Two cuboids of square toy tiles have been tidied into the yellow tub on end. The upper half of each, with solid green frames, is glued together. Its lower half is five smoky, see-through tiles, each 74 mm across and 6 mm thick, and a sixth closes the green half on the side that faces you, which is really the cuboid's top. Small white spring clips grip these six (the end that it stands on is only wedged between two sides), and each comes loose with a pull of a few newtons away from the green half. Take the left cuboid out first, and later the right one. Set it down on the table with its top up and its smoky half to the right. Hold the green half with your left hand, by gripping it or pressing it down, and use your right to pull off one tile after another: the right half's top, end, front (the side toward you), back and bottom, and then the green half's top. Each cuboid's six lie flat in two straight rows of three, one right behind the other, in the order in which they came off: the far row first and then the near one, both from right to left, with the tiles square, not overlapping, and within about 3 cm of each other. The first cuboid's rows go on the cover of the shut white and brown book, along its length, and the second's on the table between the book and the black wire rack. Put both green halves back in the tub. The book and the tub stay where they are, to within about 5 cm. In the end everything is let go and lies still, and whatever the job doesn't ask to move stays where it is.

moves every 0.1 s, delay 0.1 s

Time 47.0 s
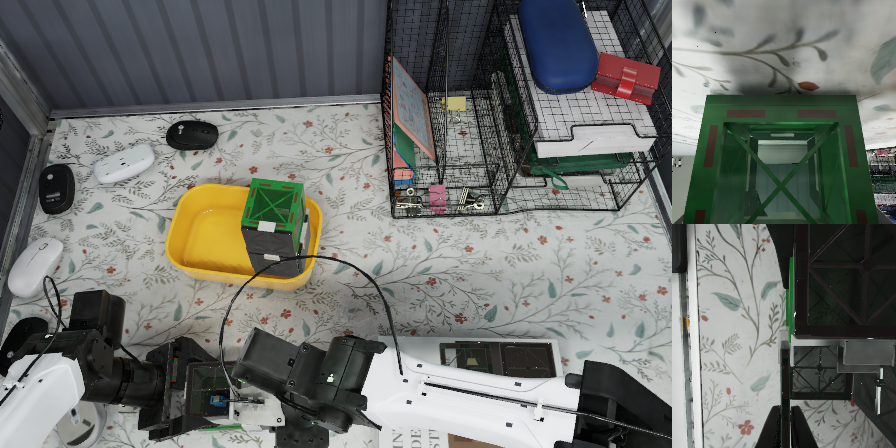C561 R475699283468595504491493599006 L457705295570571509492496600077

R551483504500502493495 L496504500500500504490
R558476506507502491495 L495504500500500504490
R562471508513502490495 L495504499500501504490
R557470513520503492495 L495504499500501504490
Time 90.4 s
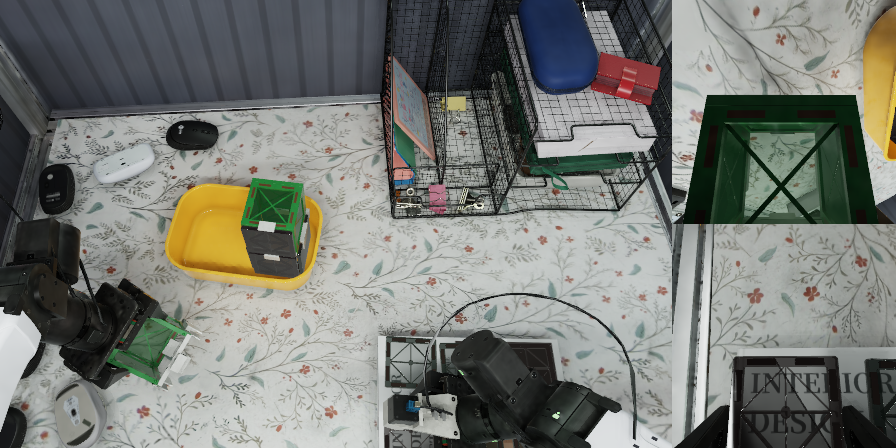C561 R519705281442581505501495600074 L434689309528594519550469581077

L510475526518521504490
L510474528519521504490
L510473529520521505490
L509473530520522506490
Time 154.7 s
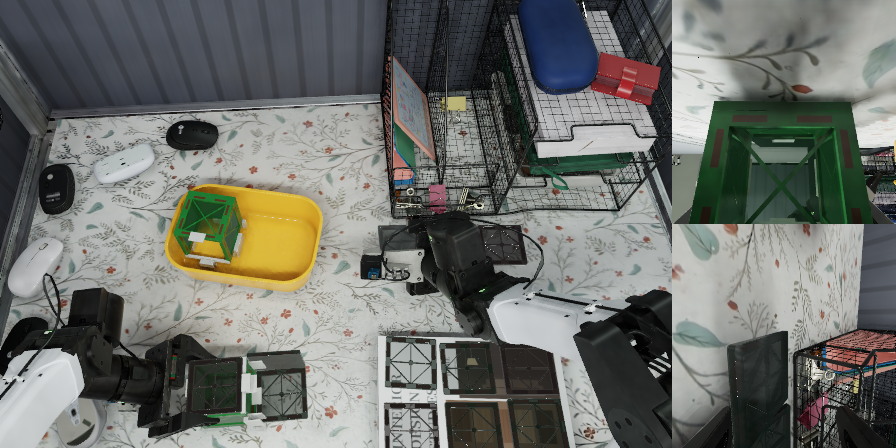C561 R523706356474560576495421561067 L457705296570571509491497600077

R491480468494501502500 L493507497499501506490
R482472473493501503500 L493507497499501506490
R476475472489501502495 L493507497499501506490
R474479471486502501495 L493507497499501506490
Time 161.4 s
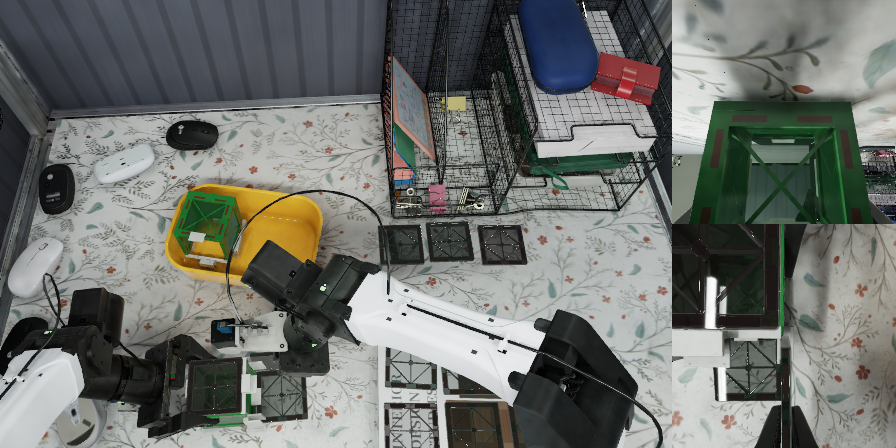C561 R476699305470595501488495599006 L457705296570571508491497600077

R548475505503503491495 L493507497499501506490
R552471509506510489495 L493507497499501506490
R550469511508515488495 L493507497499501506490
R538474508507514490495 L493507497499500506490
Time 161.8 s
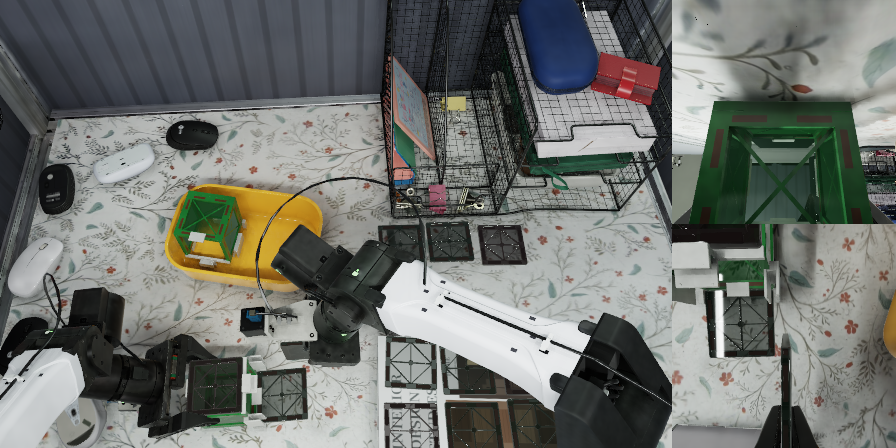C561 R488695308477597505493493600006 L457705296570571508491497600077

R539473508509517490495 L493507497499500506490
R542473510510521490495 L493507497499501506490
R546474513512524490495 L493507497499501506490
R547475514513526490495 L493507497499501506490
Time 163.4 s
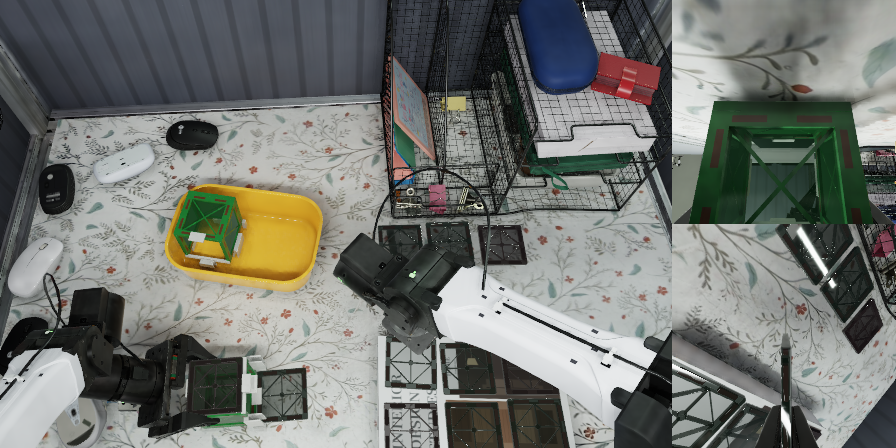C561 R532694324535587536557450565006 L457705296570571508491497600077

R546500519517525488495 L493507497499500506490
R547503518517525487495 L493507497499500506490
R547505518516525486495 L493507497499501506490
R546504518517525486495 L493507497499501506490
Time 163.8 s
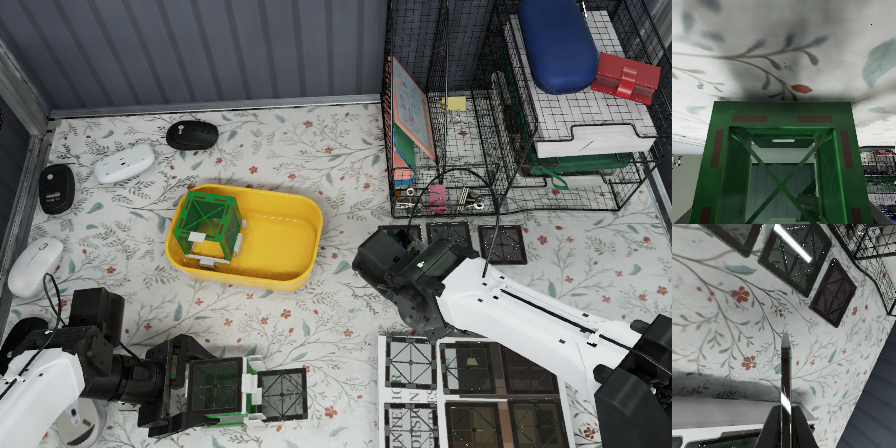C561 R545697329551579535566438543006 L457705296570571508491497600077

R544503517516523486495 L493507497499501506490
R540502515515520487495 L493507497499501506490
R534499512514516488495 L493507497499500506490
R527498510512512489495 L493507497499500506490
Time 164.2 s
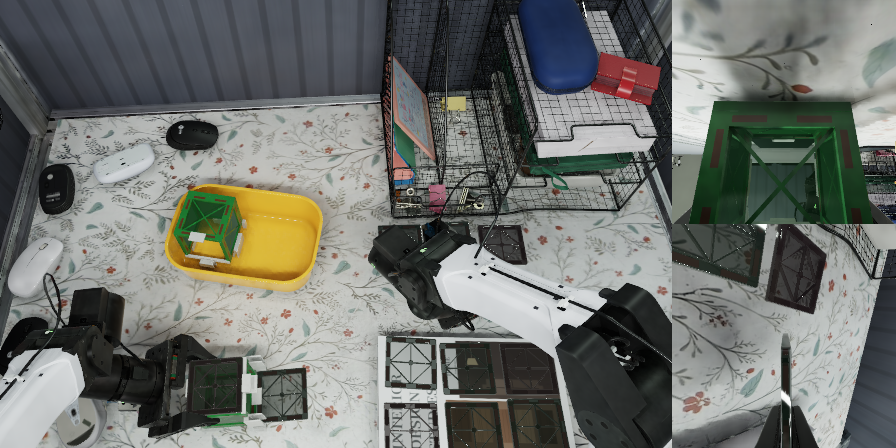C561 R557702333565570529567429521006 L457705296570571508491497600077

R522497509510509491495 L493507497499501506490
R519497508509507492495 L493507497499501506490
R517496507508506492495 L493507497499501506490
R516496505506505492495 L493507497499501506490
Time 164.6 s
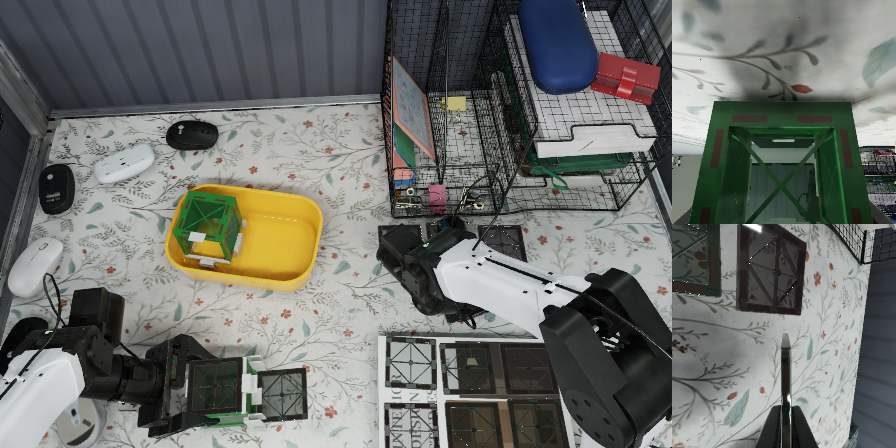C561 R562705336571566526566426509006 L457705296570571508491497600077

R513493504505503492495 L493507497499501506490
R512494502504502493495 L493507497499500506490
R512496501502501494495 L493507497499500506490
R512499500501501493495 L493507497499501506490
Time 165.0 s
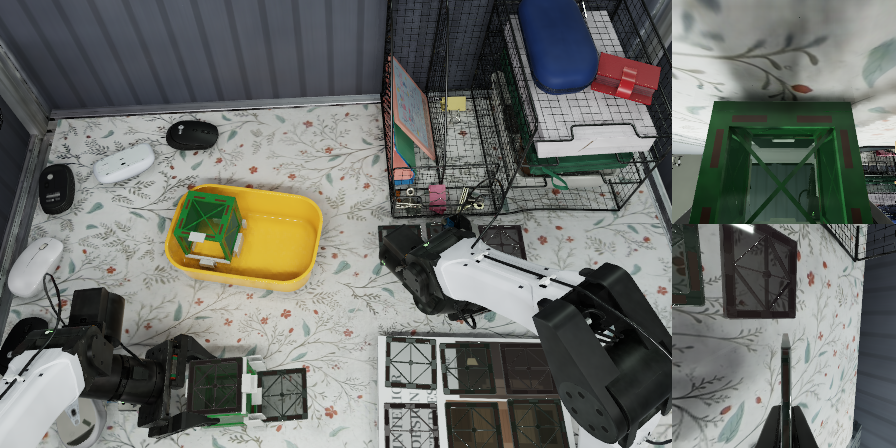C561 R563706336573564526565424505006 L457705296570571508491497600077

R511499500501500494495 L493507497499501506490
R510498499500500494495 L493507497499501506490
R509498498500500495495 L493507497499501506490
R508497498499501496495 L493507497499500506490
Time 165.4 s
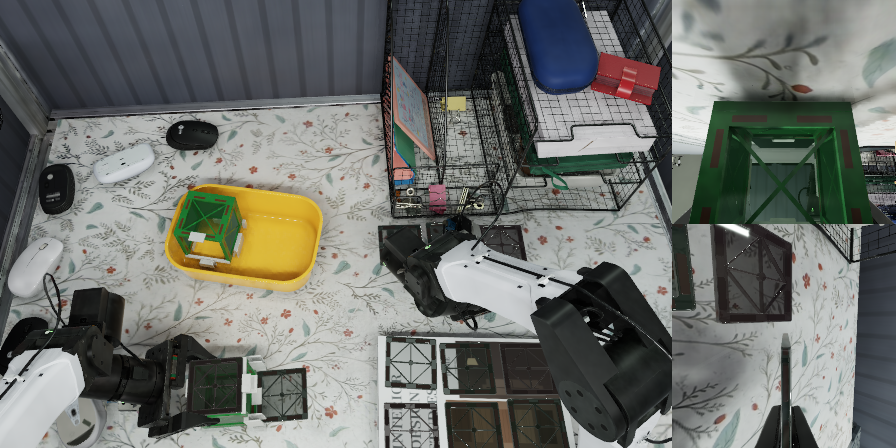C561 R564706337574562527563423503006 L457705296570571508491497600077

R508497498499501496495 L493507497499500506490
R507497498498501496495 L493507497499501506490
R506497497498500496495 L493507497499501506490
R505497497499500497495 L493507497499501506490
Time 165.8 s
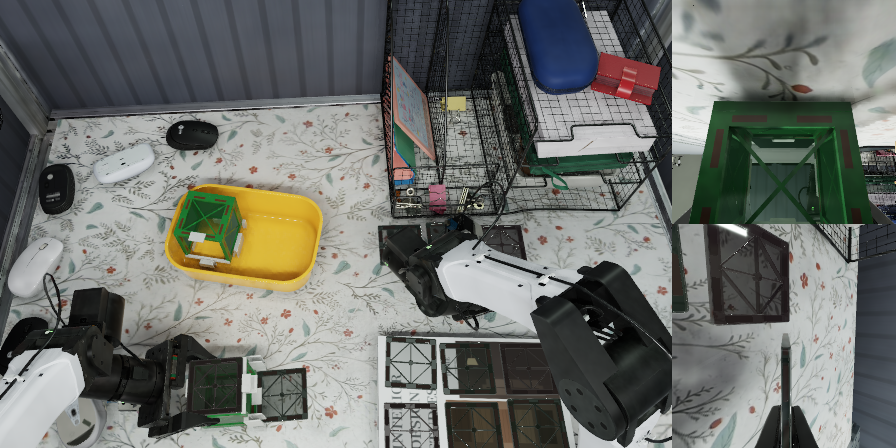C561 R565707337575561527563422503006 L457705296570571508491497600077

R504497497 L493507497499501506490
R503497498 L493507497499500506490
R502497499 L493507497499500506490
R501497500 L493507497499501506490
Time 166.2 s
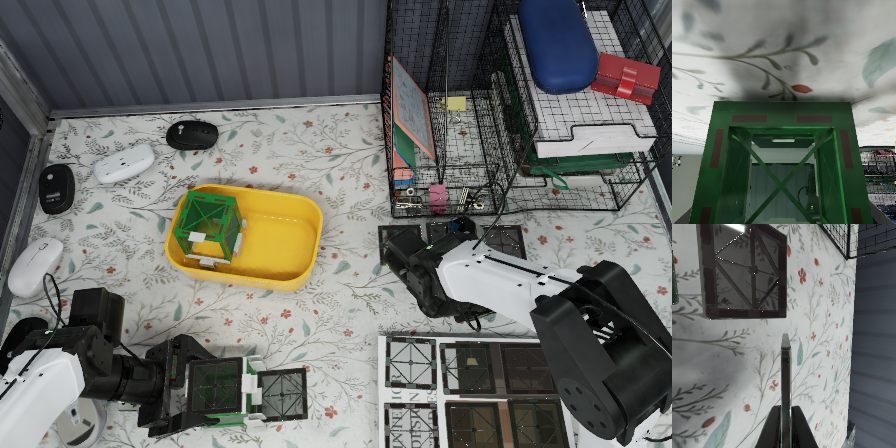C561 R566706336576560526561421504006 L457705296570571508491497600077

R500497501 L493507497499501506490
R500498502 L493507497499501506490
R500498502 L493507497499501506490
R499498502 L493507497499500506490
R499498502 L493507497499500506490
R499498501 L493507497499501506490
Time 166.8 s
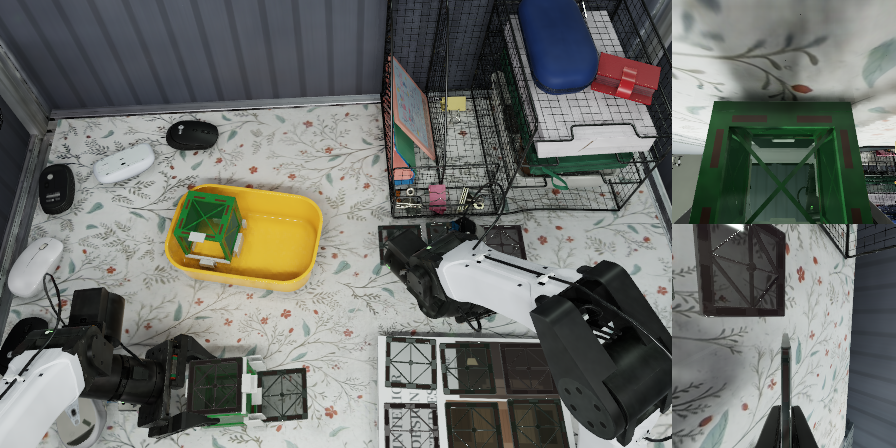C561 R567706336576560526561421504006 L457705296570571508491497600077

R499498501 L493507497499501506490
R499499501 L493507497499501506490
L493507497499501506490
L493507497499500506490
L493507497499500506490
L493507497499501506490
R499499501500500500540 L493507497499501506490
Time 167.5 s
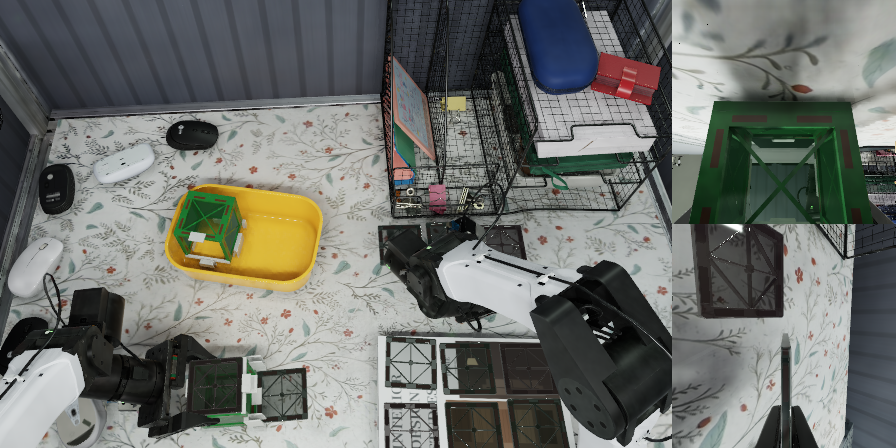C561 R567706336576559526560420504006 L457705296570571508491497600077

R499499501500500500540 L493507497499501506490
R500499501500500500540 L493507497499500506490
R500499501500500500524 L493507497499501506490
R499499501500500500517 L493507497499501506490
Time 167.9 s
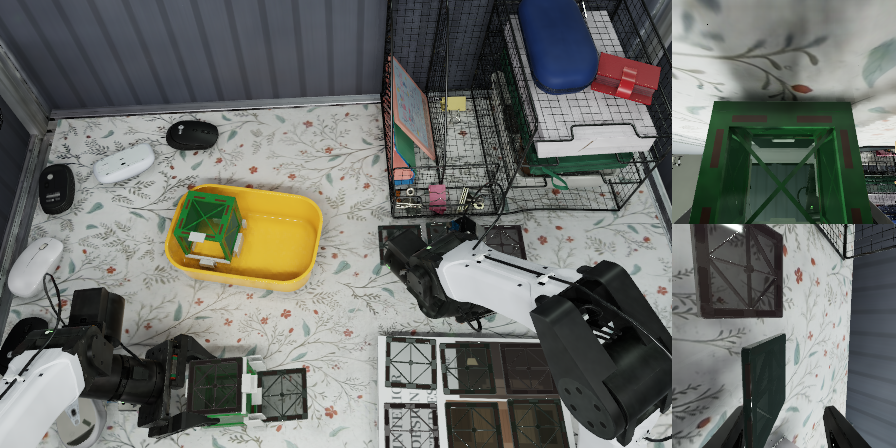C561 R567706336576559526560420504056 L457705296570571508491497600077

R499499501500500500506 L493507497499501506490
L493507497499501506490
L493507497499500506490
L493507497499500506490
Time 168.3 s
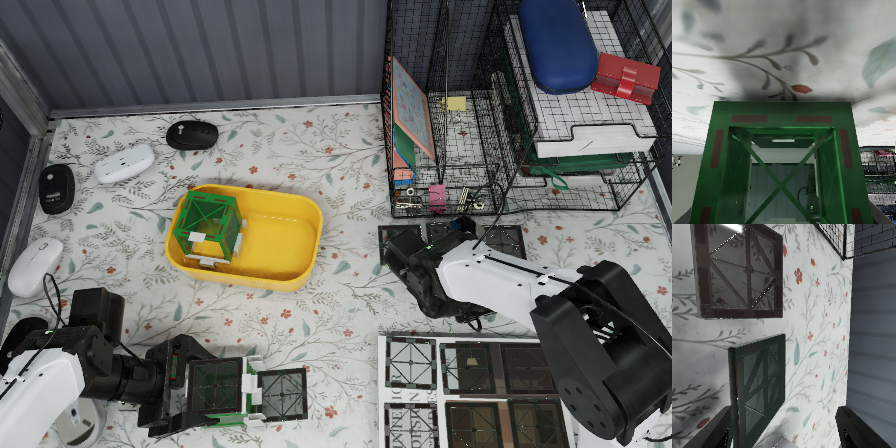C561 R567706336576559526560420504068 L457705296570571508491497600077

R492496495499501500500 L493507497499501506490
R485493490498503499500 L493507497499501506490
R476489493498501500500 L493507497499501506490
R471491495498500502500 L493507497499501506490
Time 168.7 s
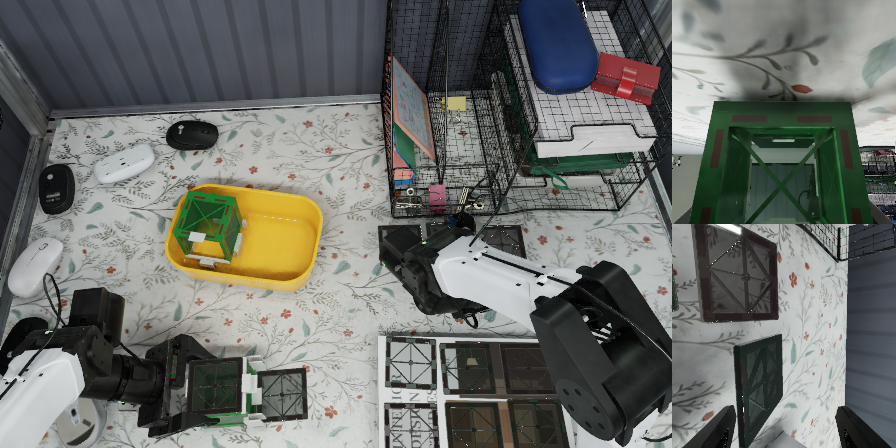C561 R564703337576559527561420501068 L457705296570571508491497600077

R471489487494494505522 L493507497499500506490
R471486480491488509522 L493507497499500506490
R468489476490482512511 L493507497499501506490
R464488476491479515500 L493507497499501506490
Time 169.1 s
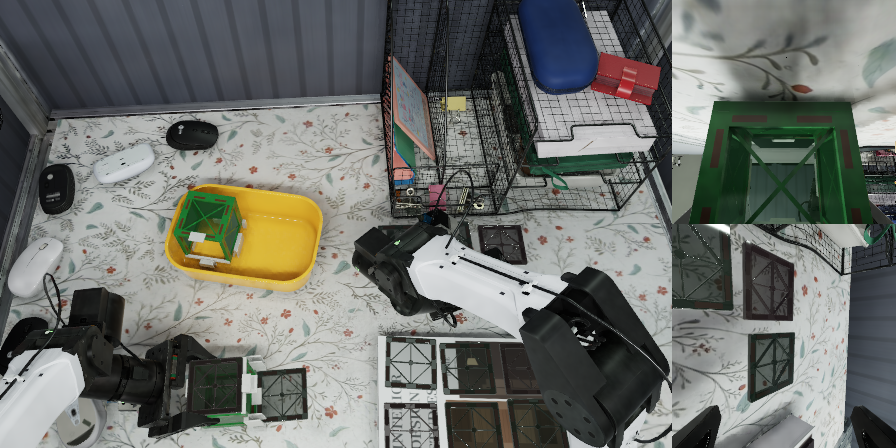C561 R554698335572562531563423507088 L457705296570571508491497600077

R462493478491477516500 L493507497499501506490
R460498480491476515500 L493507497499501506490
R459502480490476514500 L493507497499500506490
R459502481491475514500 L493507497499500506490
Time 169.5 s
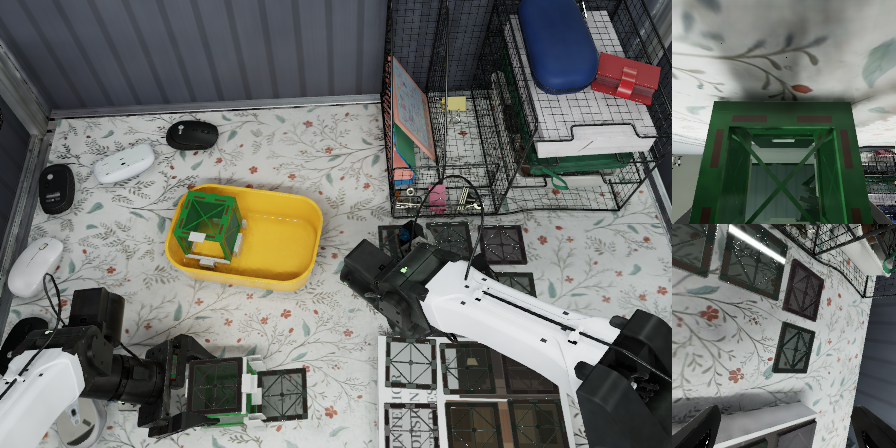C561 R543694329555572541569433526089 L457705296570571508491497600077

R459503482491475515500 L493507497499501506490
R459503482492475515500 L493507497499501506490
R458504483492475515500 L493507497499501506490
R456505483493475515500 L493507497499501506490
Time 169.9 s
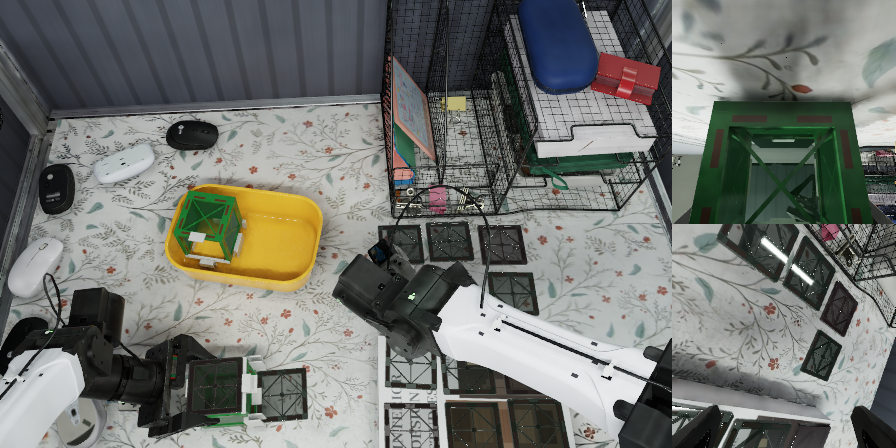C561 R533693324537580546568442546089 L457705296570571508491497600077

R455507483493475515500 L493507497499501506490
R455507482493474516500 L493507497499500506490
R453505481493474517500 L493507497499500506490
R451503480493473518500 L493507497499501506490
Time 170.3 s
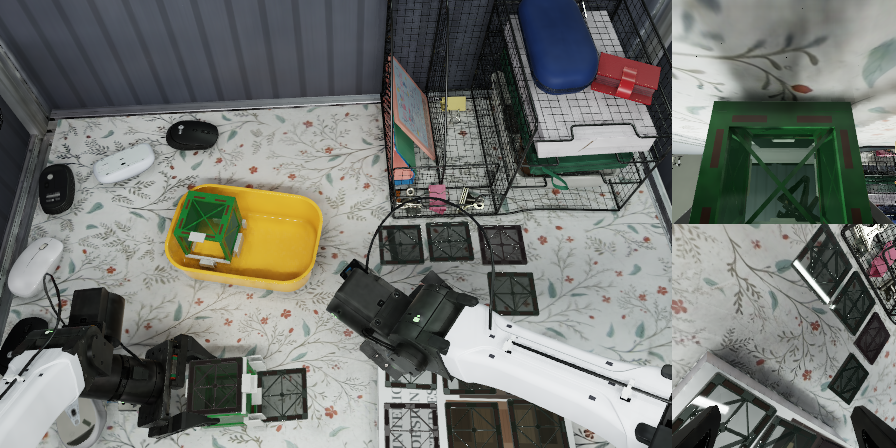C561 R524694320521586547562451561089 L457705296570571508491497600077

R448501480493473519500 L493507497499501506490
R447501479493472519500 L493507497499501506490
R447501478493472520500 L493507497499501506490
R447500477493472520500 L493507497499501506490
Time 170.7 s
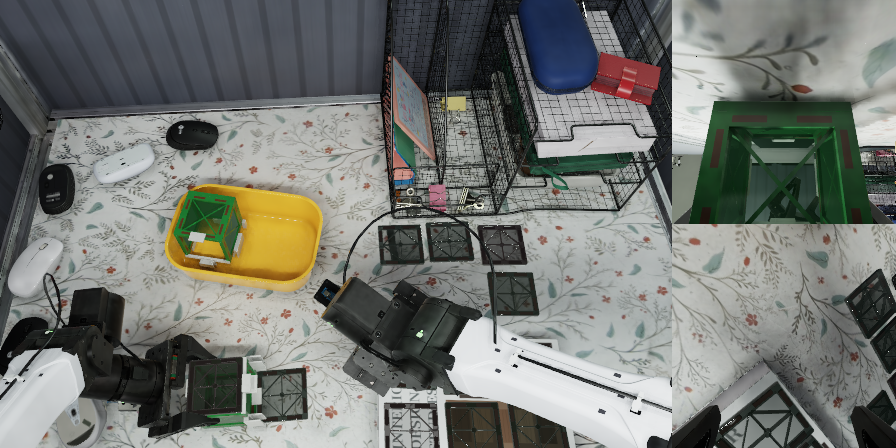C561 R511696314498591542551464578089 L457705296570571508491497600077

R447499476493471521500 L493507497499500506490
R446497476493471521500 L493507497499500506490
R446498475493471521500 L493507497499501506490
R445499474493470521500 L493507497499501506490
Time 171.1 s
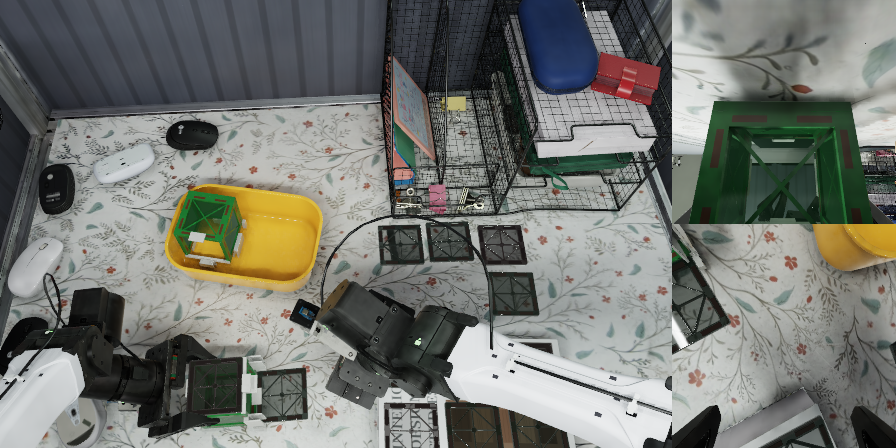C561 R501697309480592534538475589089 L457705296570571508491497600077

R445502473493470520500 L493507497499501506490
R447506472493470519500 L493507497499501506490
R448507471493470520500 L493507497499500506490
R449505472493471520500 L493507497499500506490
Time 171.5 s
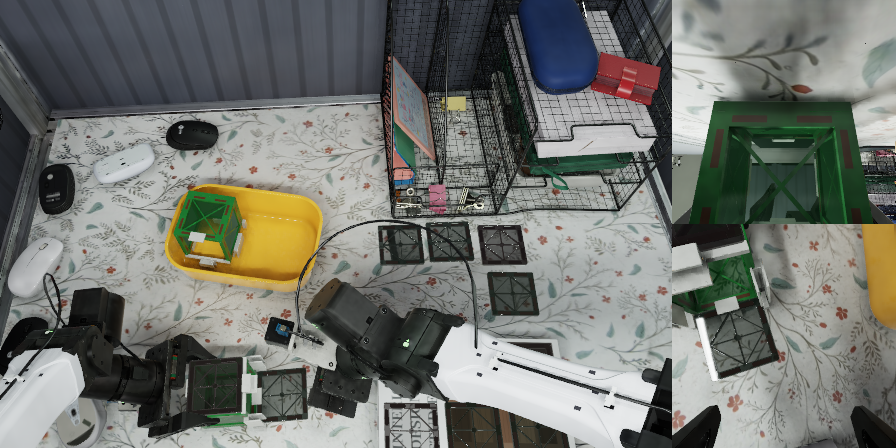C561 R488698303459589520518486597089 L457705296570571508491497600077

R459501477495476518500 L493507497499501506490
R466505481497481515500 L493507497499501506490
R471506485498485514500 L493507497499501506490
R474510487499487513500 L493507497499501506490
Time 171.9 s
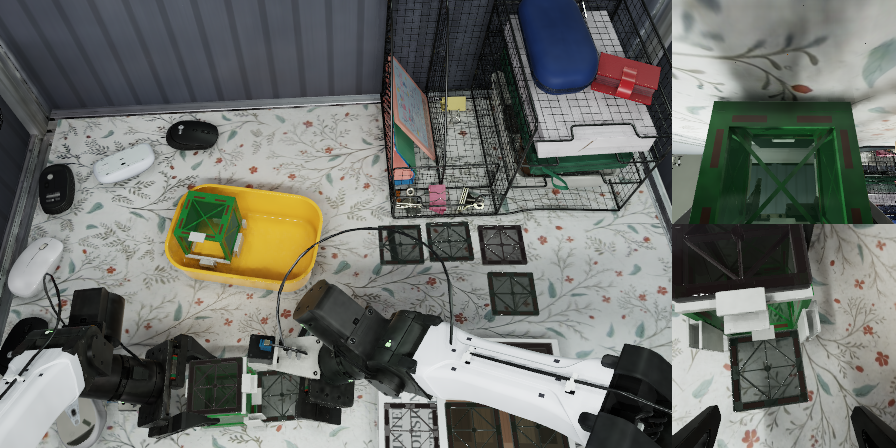C561 R479701299448585509503492600089 L457705296570571508491497600077

R479512487498488511500 L493507497499501506490
R483510488498490509500 L493507497499500506490
R485507489499491509500 L493507497499500506490
R488506489499492508500 L493507497499501506490
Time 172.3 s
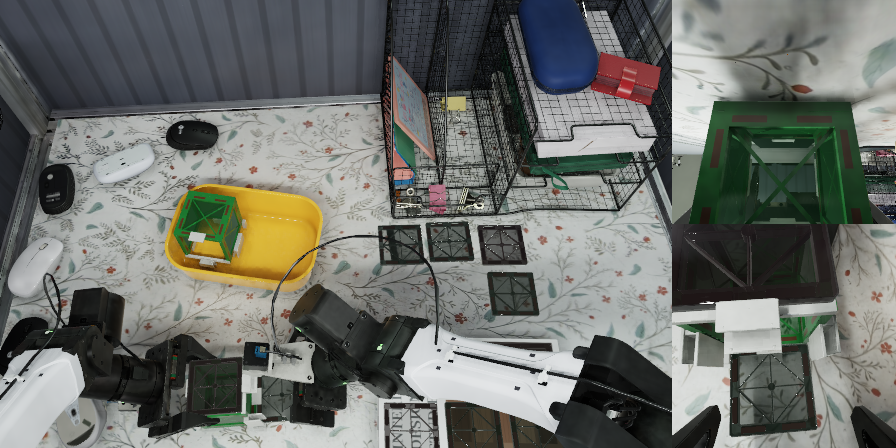C561 R476705298445583505498493600089 L457705296570571508491497600077

R490508489499493507500 L493507497499501506490
R491509489498493506500 L493507497499501506490
R491508489498493506500 L493507497499501506490
R491505490498494506500 L493507497499501506490
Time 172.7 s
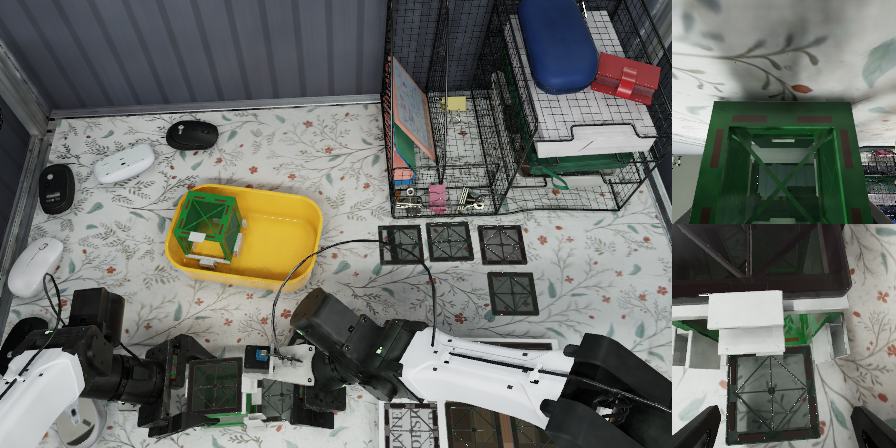C561 R476707298444583505498492600089 L457705296570571508491497600077

R491503490498494506500 L493507497499500506490
R490501490498494506500 L493507497499500506490
R491501490498494506500 L493507497499501506490
R491501490498494506500 L493507497499501506490
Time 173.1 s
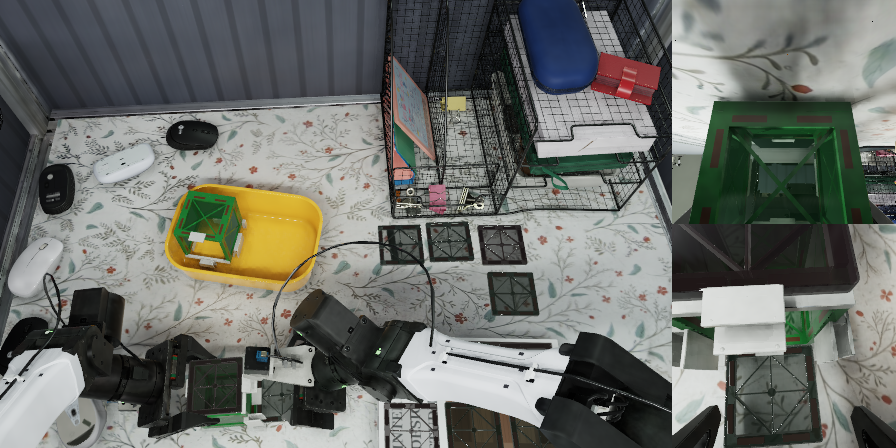C561 R476708298444583505497492600089 L457705296570571508491497600077

R491501490498494506500 L493507497499501506490
R492501491499494505500 L493507497499501506490
R494499493499496504500 L493507497499501506490
R495498496500497503500 L493507497499500506490
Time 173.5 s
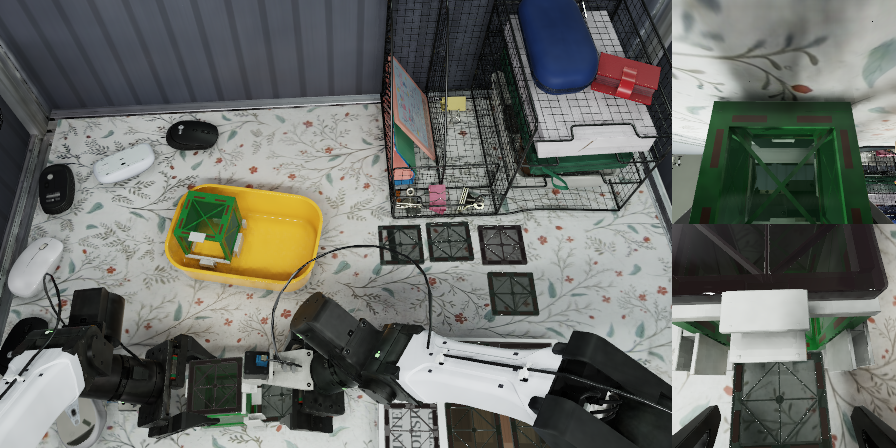C561 R474709296441581502494494600089 L457705296570571508491497600077

R498498499 L493507497499500506490
L493507497499501506490
L493507497499501506490
L493507497499501506490
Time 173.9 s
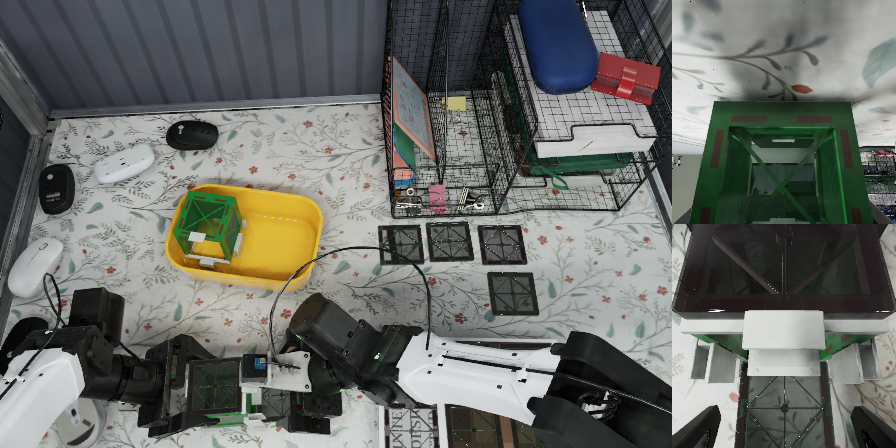C561 R473708295439579500492494599089 L457705296570571508491497600077

L493507497499501506490
L493507497499501506490
R502504501 L493507497499500506490
R502508501 L493507497499500506490
R501510501 L493507497499501506490
R500509502 L493507497499501506490
R499507502 L493507497499501506490
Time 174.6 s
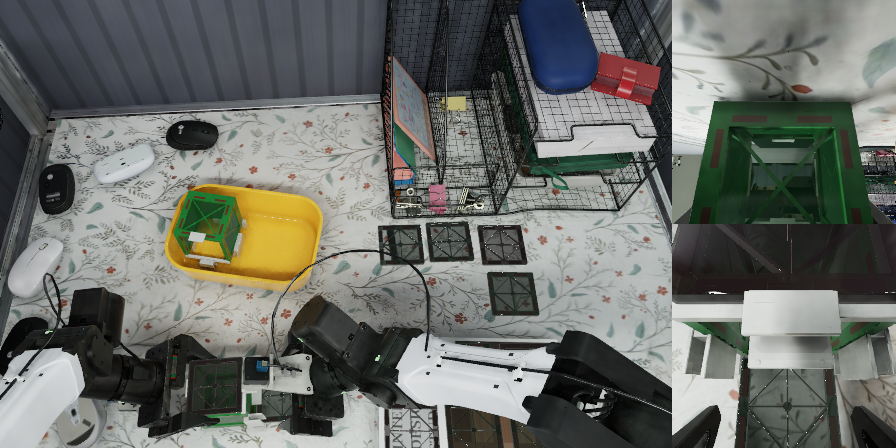C561 R474710294440580500492494599089 L457705296570571508491497600077

R499506503 L493507497499501506490
R499507503 L493507497499501506490
R499506502 L493507497499500506490
R499504502 L493507497499500506490
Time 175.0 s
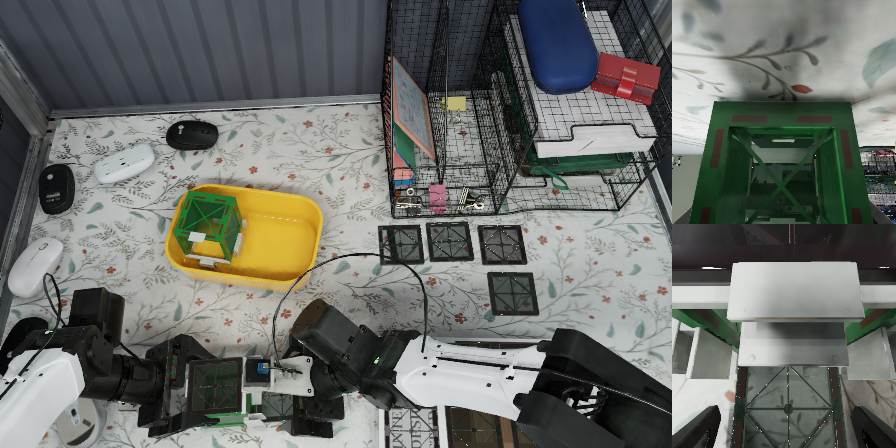C561 R474713294440580500492494599089 L457705296570571508491497600077

R499501503 L493507497499501506490
R499500503 L493507497499501506490
R499500502 L493507497499501506490
R499500502 L493507497499501506490
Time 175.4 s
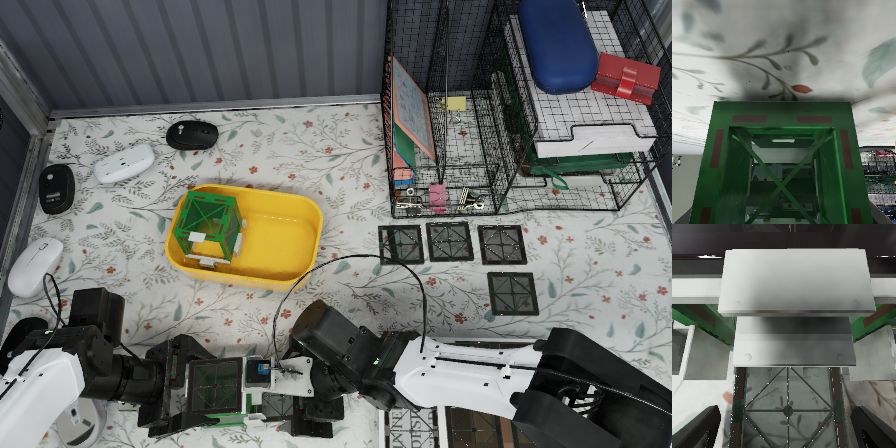C561 R474713294440580500492494599089 L457705296570571508491497600077

R500501502 L493507497499501506490
R500500502 L493507497499500506490
L493507497499500506490
L493507497499501506490
L493507497499501506490
L493507497499501506490
L493507497499501506490
R500500501500500499476 L493507497499501506490
R500500501500500499476 L493507497499500506490
R500500501500500499487 L493507497499500506490
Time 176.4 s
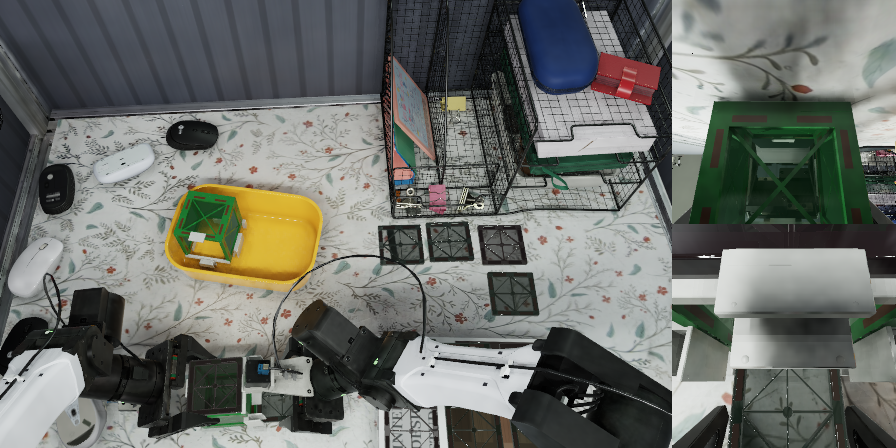C561 R474713294440580500492494599076 L457705296570571508491497600077

R500500501500500499492 L493507497499501506490
R500500501500500499492 L493507497499501506490
R500500501500500499492 L493507497499501506490
R509496503 L493507497499501506490
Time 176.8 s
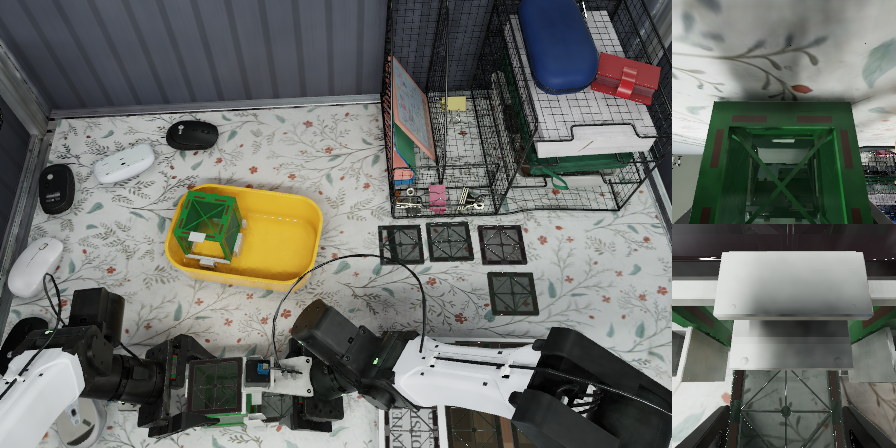C561 R474713294440580500492494599074 L457705296570571508491497600077

R518492505500501500490 L493507497499501506490
R526488504500502499490 L493507497499500506490
R534484503499503498490 L493507497499500506490
R537475504499503498490 L493507496499501506490
